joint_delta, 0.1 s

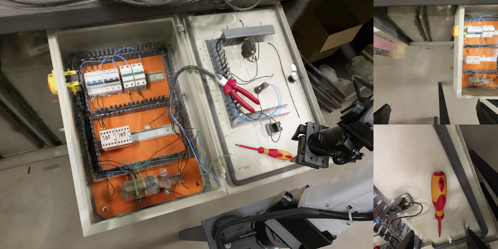R joints -60 108 36 -15 -9 59, 148 -432 -73, 17 3 -98, -87 48 -14, 55. L joints 12 78 99 -84 6 12, 278 275 318, 47 1 -88, -2 -100 -2, 92. Camera 56 1 549, 34 -25 -91, -30 -94 15

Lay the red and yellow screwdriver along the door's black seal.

R515573495580500504501
